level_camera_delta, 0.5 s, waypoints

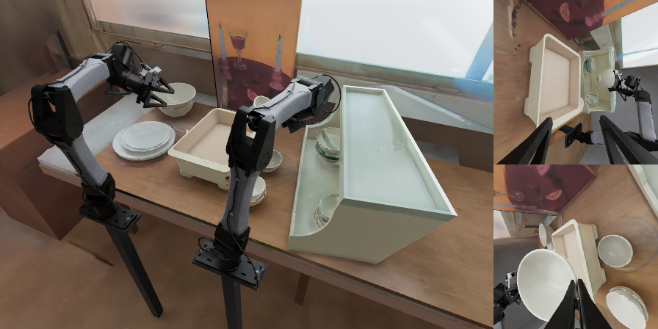R 97 599 869, -43 65 63, 49 75 -45, 6. L -284 558 953, 85 52 12, 53 -82 -22, 70. Camera 850, -1 68 73, 100 1 0

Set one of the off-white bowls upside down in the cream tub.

R412461517526497536494 L544496503485502464500
